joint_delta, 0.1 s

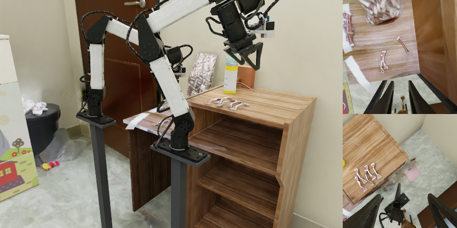R joints -57 66 93 -90 -8 -15, 135 -416 394, 37 -31 -88, -64 -77 0, 94. L joints -46 94 70 -46 -12 -35, 281 10 189, 37 -9 -92, -15 -99 4, 29. Camera -644 -741 523, 73 59 -35, 63 -77 0

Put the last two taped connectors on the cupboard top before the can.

L540499411605502554501
